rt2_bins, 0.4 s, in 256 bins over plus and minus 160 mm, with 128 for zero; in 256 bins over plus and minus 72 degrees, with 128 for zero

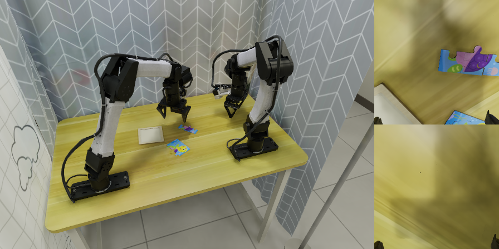R 210 -320 58, -4 1 -100, 67 -74 -4, 91. L 226 -31 73, 3 -5 -100, -64 -77 2, 91. Camera -637 188 752, 74 -24 -63, -31 -95 0

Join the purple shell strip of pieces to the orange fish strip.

0 129 127 128 129 128 128 0 127 97 109 129 129 123 1
